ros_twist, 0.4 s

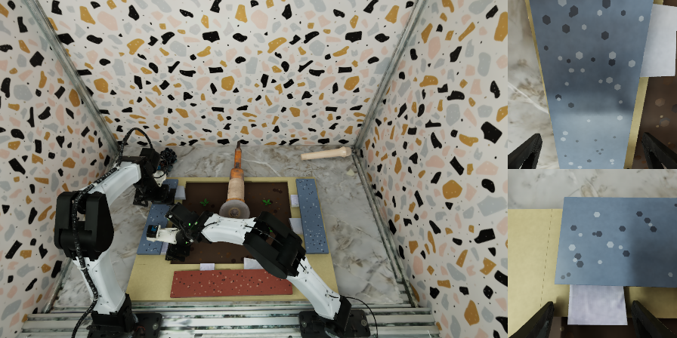R 233 215 42, -2 64 -76, 100 -1 -3, 73. L 388 276 77, 8 -1 -100, -3 -100 0, 94. Camera -125 -61 897, 64 -2 -77, -2 -100 1

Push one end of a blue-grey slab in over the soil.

right_twist: {linear: {x: 0.000, y: -0.006, z: 0.027}, angular: {x: 0.00, y: -0.01, z: -0.01}}
right_gripper: {position: 0.074}
left_twist: {linear: {x: 0.000, y: 0.002, z: 0.025}, angular: {x: 0.01, y: 0.01, z: 0.00}}
left_gripper: {position: 0.094}
